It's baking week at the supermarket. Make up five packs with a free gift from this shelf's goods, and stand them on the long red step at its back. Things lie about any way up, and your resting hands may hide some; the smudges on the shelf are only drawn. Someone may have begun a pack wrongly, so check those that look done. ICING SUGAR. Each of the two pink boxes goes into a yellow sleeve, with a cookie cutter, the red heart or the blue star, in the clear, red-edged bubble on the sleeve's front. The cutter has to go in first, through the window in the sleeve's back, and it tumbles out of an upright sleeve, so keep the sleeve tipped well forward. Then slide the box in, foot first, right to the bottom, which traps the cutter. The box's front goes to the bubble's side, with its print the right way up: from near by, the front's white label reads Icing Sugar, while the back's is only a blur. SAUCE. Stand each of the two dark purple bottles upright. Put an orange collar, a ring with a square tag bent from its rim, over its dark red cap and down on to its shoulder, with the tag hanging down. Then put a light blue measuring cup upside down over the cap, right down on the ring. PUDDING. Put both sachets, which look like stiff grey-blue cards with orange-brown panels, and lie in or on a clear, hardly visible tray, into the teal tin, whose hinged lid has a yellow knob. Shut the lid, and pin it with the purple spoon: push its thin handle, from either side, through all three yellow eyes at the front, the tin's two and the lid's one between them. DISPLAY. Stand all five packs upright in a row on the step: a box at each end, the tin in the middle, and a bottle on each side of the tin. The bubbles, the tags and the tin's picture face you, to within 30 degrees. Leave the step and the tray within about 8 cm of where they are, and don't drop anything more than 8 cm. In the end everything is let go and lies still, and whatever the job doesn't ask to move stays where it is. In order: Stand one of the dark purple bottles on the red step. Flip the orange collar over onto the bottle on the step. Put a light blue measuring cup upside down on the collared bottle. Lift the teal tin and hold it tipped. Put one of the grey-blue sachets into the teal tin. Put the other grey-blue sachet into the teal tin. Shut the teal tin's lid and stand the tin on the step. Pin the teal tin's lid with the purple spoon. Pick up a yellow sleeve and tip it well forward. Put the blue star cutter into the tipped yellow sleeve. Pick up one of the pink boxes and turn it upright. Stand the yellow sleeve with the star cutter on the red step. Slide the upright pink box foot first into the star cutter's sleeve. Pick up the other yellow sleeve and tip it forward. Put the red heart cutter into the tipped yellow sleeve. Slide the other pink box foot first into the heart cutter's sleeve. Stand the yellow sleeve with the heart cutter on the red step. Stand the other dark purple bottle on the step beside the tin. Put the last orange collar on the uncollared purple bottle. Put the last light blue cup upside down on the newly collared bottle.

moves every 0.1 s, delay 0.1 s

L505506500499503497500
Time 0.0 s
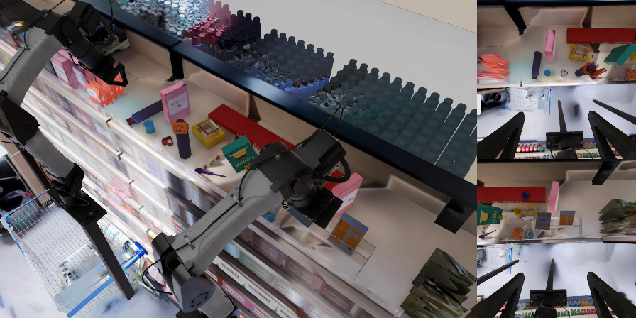C549 R541676364531589534575498434092 L410676475530589535576499435092

L509511500498505493500
L518520504499510487500
L524524507500513481500
L520517502501512483500
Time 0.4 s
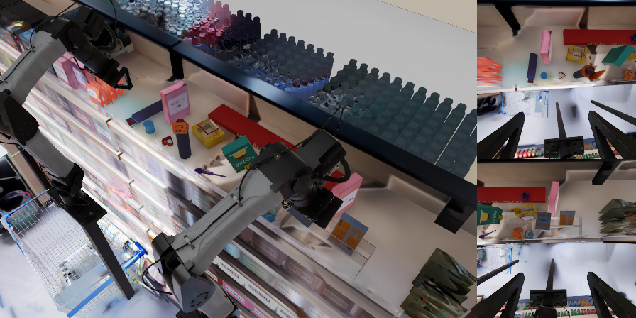C549 R541676364531589534575498434092 L415685479542585532572491431092

L521518500501513482500
L523518503504514479500
L518513500503512483500
L518518497502514483500
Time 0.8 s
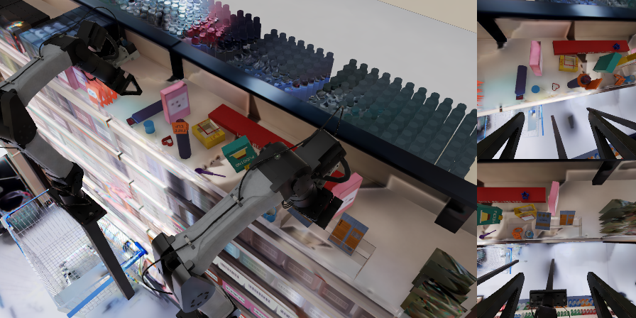C549 R541676364531589534575498434092 L419693482556578529564482425092

L521519501505515480500
L515515498503513484500
L515518494502514483500
L518520498506516480500
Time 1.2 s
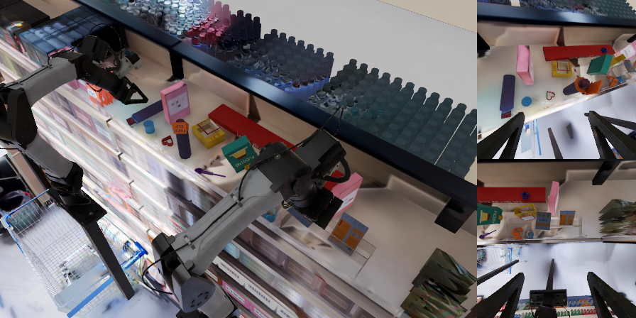C549 R541676364531589534575498434092 L424700484570566527552478418092

L518531495505518479500
L517535490504520479500
L516532486505520479500
L515529483505521479500
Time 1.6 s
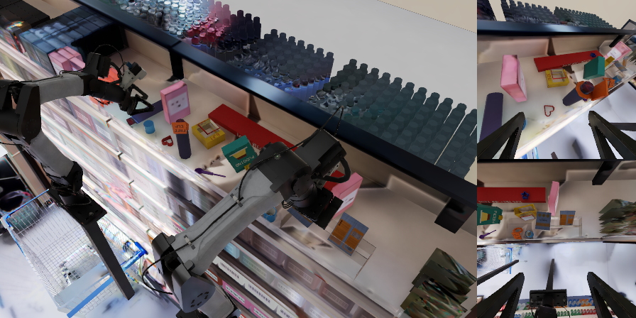C549 R541676364531589534575498434092 L430714486587546519532478408092

L513527479506521480473
L511526478506521480473
L511523474506521480487
L511522472506522481500
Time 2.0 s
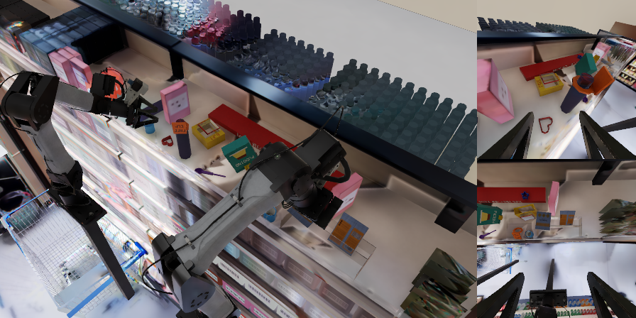C549 R541676364531589534575498434092 L434724482596527507511484402066

L510521470504522482500
L509519471503521484500
L506511476500516489500
L510506478499513492500
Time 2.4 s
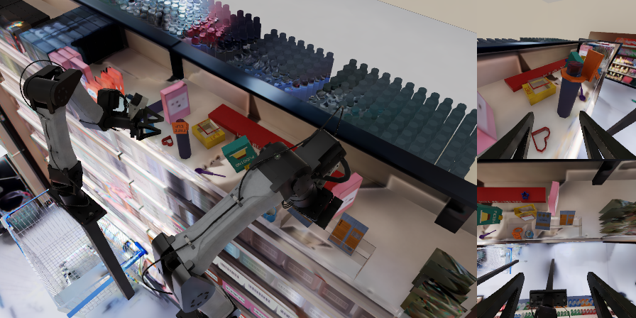C549 R541676364531589534575498434092 L436731478599514494495490401066

L512502483501510493500
L513506484499509495500
L509507486495507497500
L508503489496505498500
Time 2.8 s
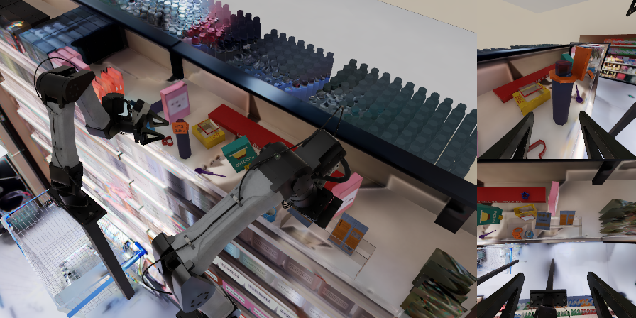C549 R541676364531589534575498434092 L440732476599508488488499401066

L507501491497504499500
L508500492498503499500
L509499494500502499500
L509500495499502499500
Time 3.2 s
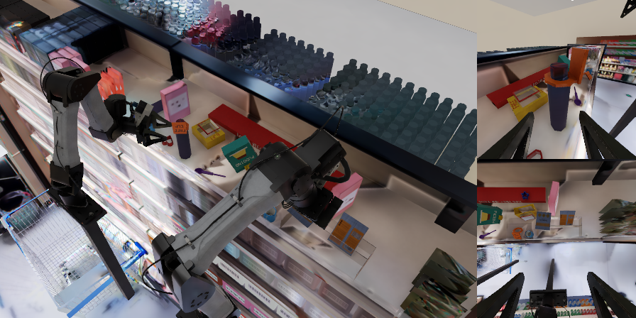C549 R541676364531589534575498434092 L443731474599506485485500401066

L507501497499501500500
L504502499
L503501500
L502501500
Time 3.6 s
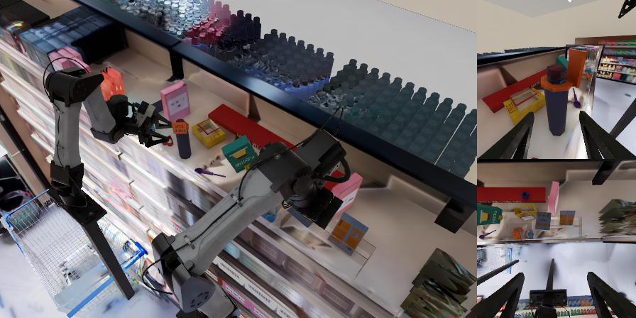C549 R541676364531589534575498434092 L444731473599506484484500401066

L502501500
L502501500
hold
hold
hold
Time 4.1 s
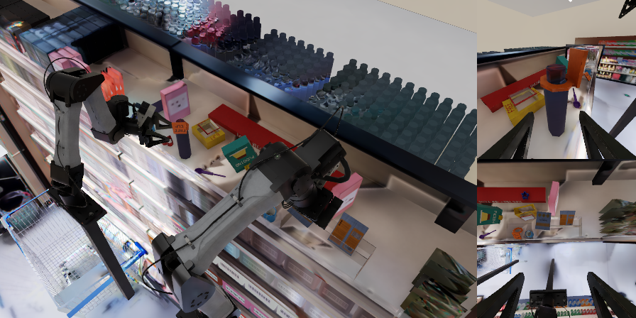C549 R541676364531589534575498434092 L444732473598506484484499401066

hold
hold
L505500502
L509500502500499500500
L516500501
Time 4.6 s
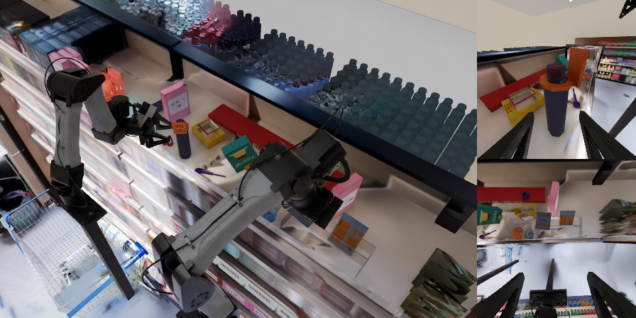C549 R541676364531589534575498434092 L446732473598506484484499401066

L520499501
L521500501
L518499502
L514499503
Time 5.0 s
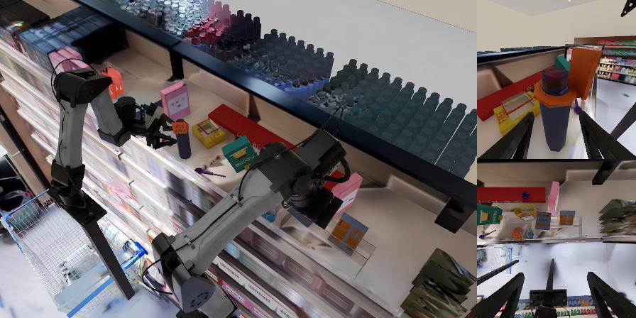C549 R541676364531589534575498434092 L452733471598507483483499401066

L511498503501498499500
L510498503
L507498502
L504498503
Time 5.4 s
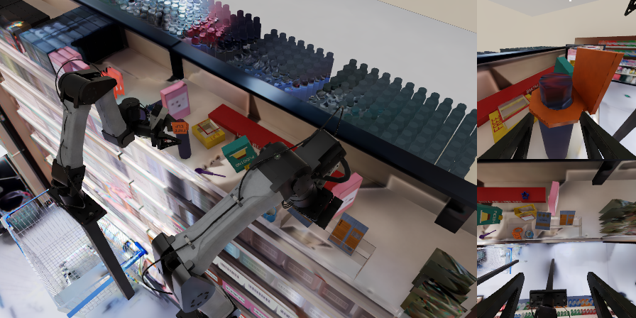C549 R541676364531589534575498434092 L455733471598506484484499401066

L501498503
L501497503
L501498503
L501498503
L500498502
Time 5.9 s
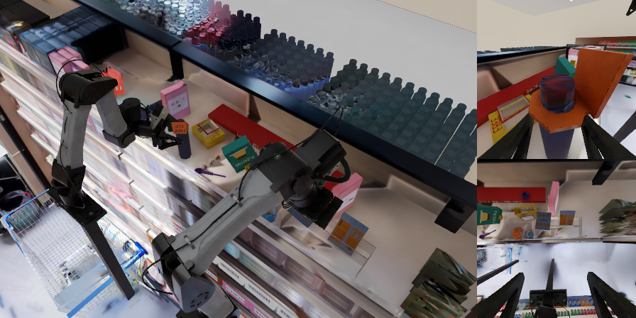C549 R541676364531589534575498434092 L456732472599506484484499401066

hold
hold
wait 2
L500499501501500500460
L500499501501500500460
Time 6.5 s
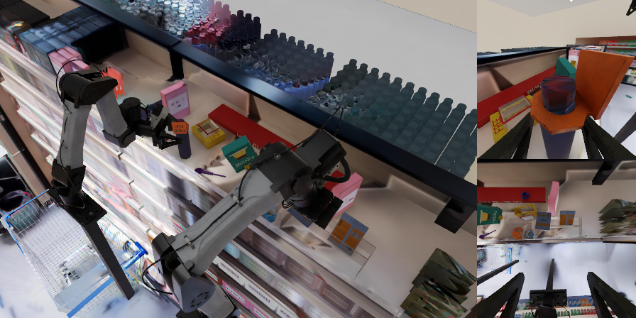C549 R541676364531589534575498434092 L456732472599506484484499401043

L500499501501500500460
L500499501501500500460
L500499501501500500460
L500499500501500500460
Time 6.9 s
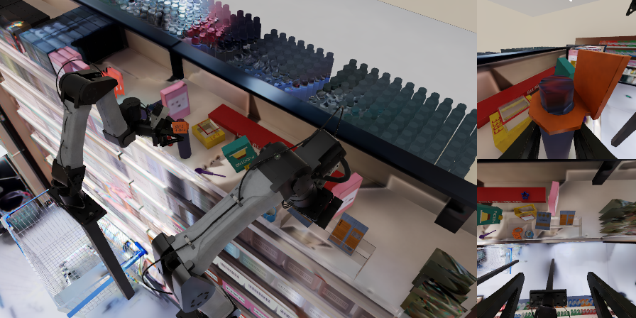C549 R541676364531589534575498434092 L456732472599506484484499401042

L500494499
L499488499
L499488499
L499489499
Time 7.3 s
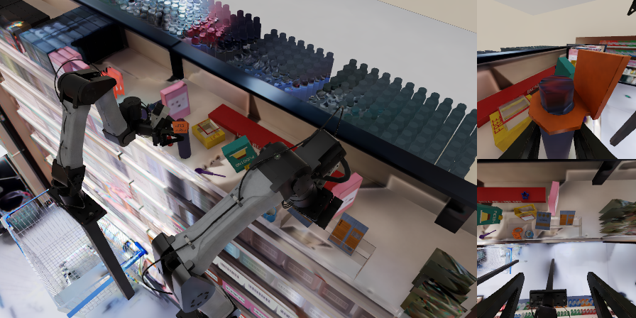C549 R541676364531589534575498434092 L456732472599508485485497401042

L499489498
L499489498
L499489498
L500489498
L500491497
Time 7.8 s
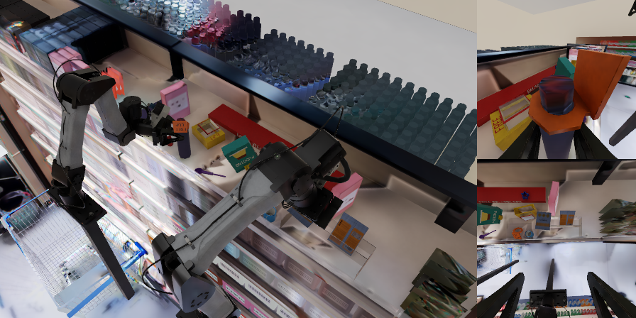C549 R541676364531589534575498434092 L456730472599507485485499401042

L499494497
L499498498
L499499498
hold
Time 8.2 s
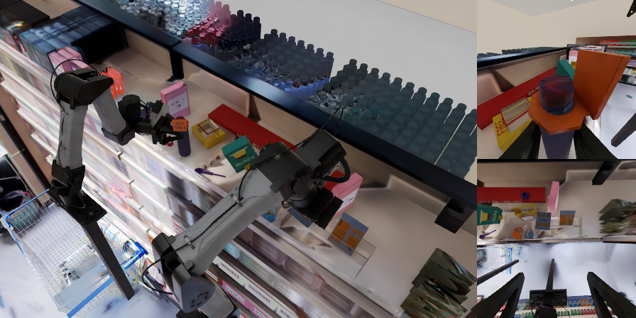C549 R541676364531589534575498434092 L456730472599507485485500401042

hold
hold
hold
R494503508501498500500 L500490500
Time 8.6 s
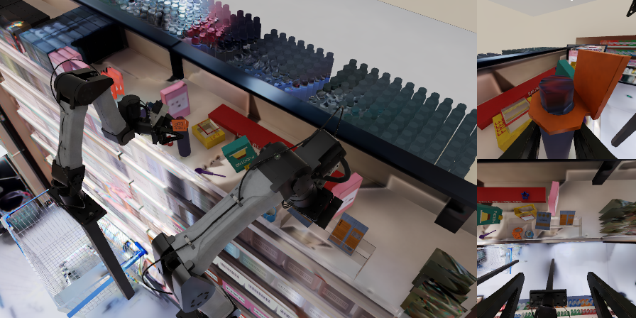C549 R541676364531589534575498434092 L456730472599507485485500401042

R487505515502497501500 L501481501502500499490
R480508525503494500500 L501471501
R477506531504493499500 L500466500
R475506533505492498500 L500465501
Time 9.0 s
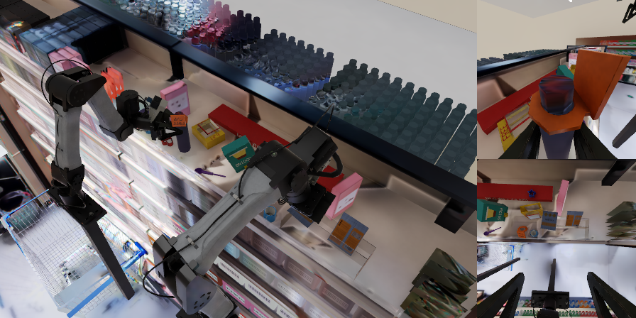C549 R535680372527589538581500441092 L456722471599506485485501401042

R483503522504496499500 L501474502
R483504521504496499500 L503479503501499499490
R482504526505495498500 L505482505499498501490
R477506532505492498500 L506478506498498501490
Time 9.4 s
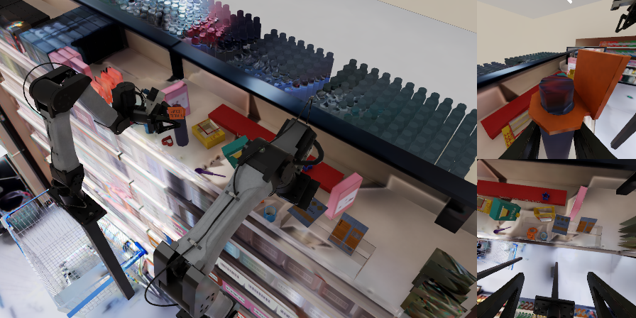C549 R529682381524587544586502449092 L455715470599507485485499401042

R483504521503495499500 L507479508
R484504521503495499500 L519490508501496499490
R482506527504494498500 L528505506499494500490
R477509533504492498500 L536514505497493501490
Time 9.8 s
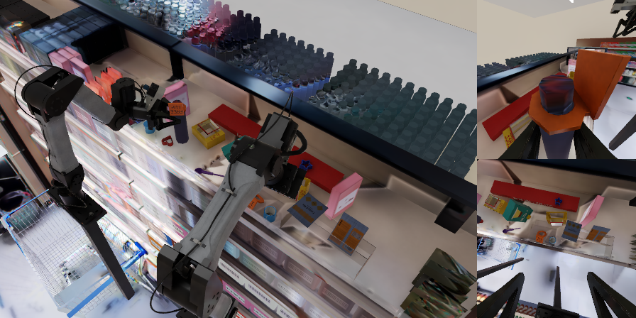C549 R522683390521584550591502458092 L458710469599506486486502401042

R484509523502495499500 L528519510495493503490
R485510524501495500500 L530522512495491503490
R483509528502494499500 L535521511499491501490
R478511535503491499500 L542525508499491500490
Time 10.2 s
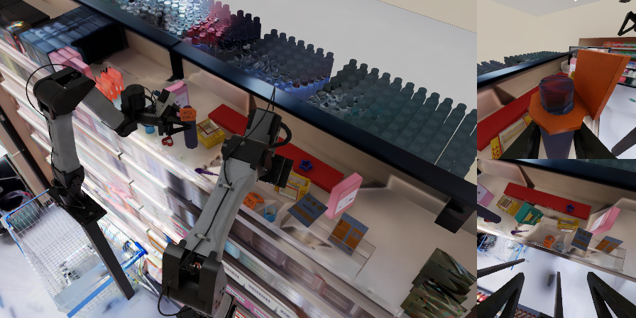C549 R515686401516581556595503468092 L468716467599506490489501401042

R484510525502494499500 L532522509498492501490
R484510524502494500500 L529520510498492501490
R481509528503493499500 L530516510499492500490
R476511534503490499500 L535518507500493499490
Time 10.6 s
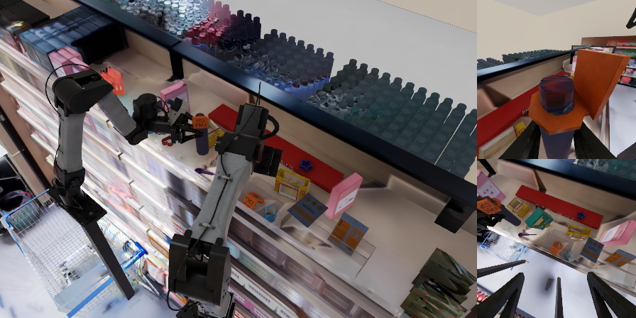C549 R508688411512578561597503477092 L477722466600506493493501400042

R481512525501492500500 L527517506499494500490
R481511525501492500472 L518513508499495500490
R478509530503491499472 L511506510499496500490
R473509536504489499486 L510503509500497499490
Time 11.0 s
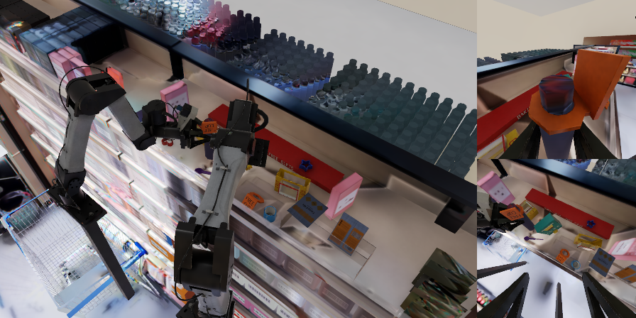C549 R503691419508577563599503484066 L480725465600507494494501400042

R480508526503491499500 L509503508
R480506527503490499500 L508505507
R477503531505489499500 L508505507
R472505537505487499500 L508505506
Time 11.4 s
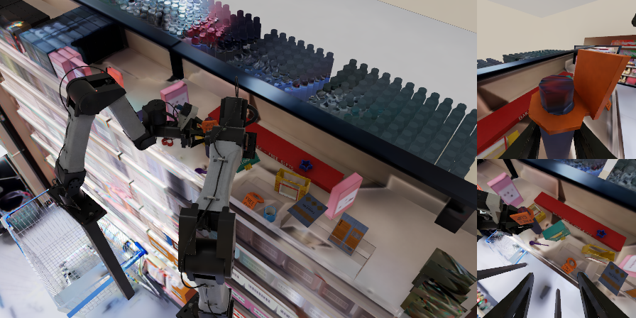C549 R496696429502575566600502494065 L481724465600506495495501400042

R477501529504489499500 L508505506
R478495531506489499500 L506505505
R476492536508489499500 L504503504
R472493541509488499500 L502501502
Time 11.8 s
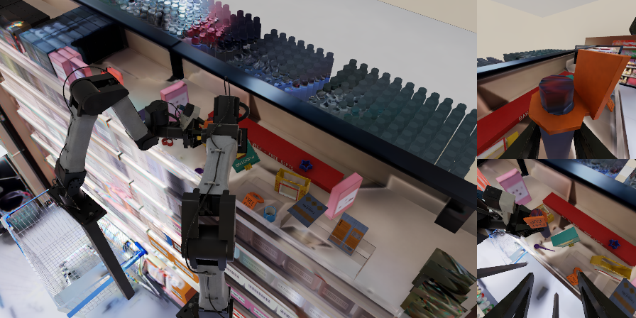C549 R490698438497573568600501504065 L482726467600506496496500400042

R476497530506490499500
R480498527505491499500
R484495527506492499500
R484494528506493499500
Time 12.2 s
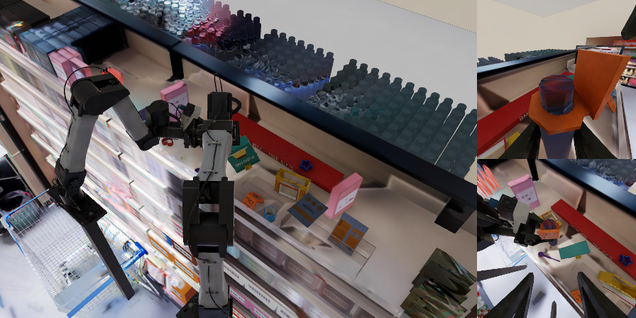C549 R486701445493571570599500510065 L483726467600506496496500400042

R485496524505494499500
R486495521505494500500
R488492517505495500500
R491492515504496500500
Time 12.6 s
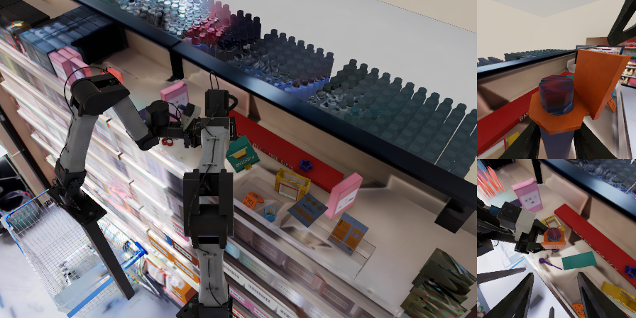C549 R483703450491571570599500513065 L483726467600506496496500400042

R491493515504497500500
R492494515504498500500
R493496515504498501500
R493496515504498501500
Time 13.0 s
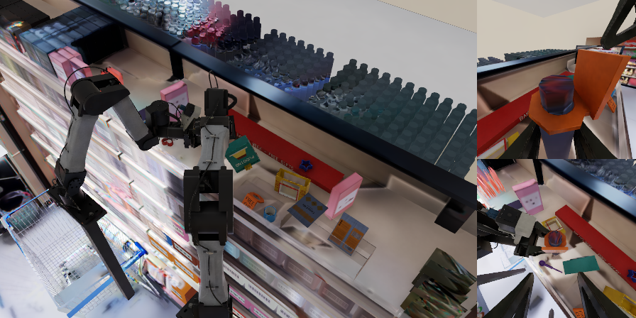C549 R482705452490570571599499514065 L483726467600506496496500400042

R494494513504499501500
R494492511504498501500
R494490509504498501500
R494490509504498500500
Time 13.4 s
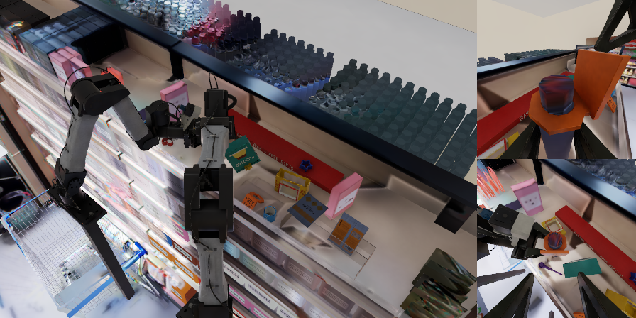C549 R482705453490570571599499514065 L483726467600506496496500400042

R494490508503498501500
R494490508503499501500
R495492506503499501500
R496496504
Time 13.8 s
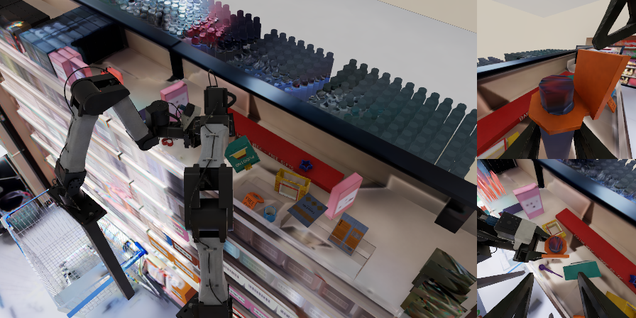C549 R481703455489568573599499515065 L483726467600506496496500400042

R498500502
hold
hold
hold
